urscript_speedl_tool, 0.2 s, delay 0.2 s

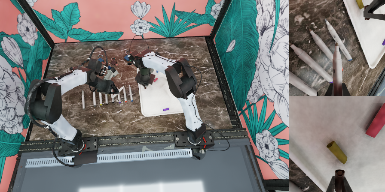R -6 853 519, 3 100 -4, 94 -4 -34, 11. L -174 815 458, 63 78 2, 74 -58 -35, 11. Camera 888, -2 88 47, 100 2 0

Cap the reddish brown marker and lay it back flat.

speedl(in_tool([0.008, -0.058, -0.051, 0.66, 0.15, 0.32]), a=5) # right
rq_move(255) # right
speedl(in_tool([0.011, 0.000, 0.008, -0.07, 0.00, 0.02]), a=5) # left
rq_move(255) # left
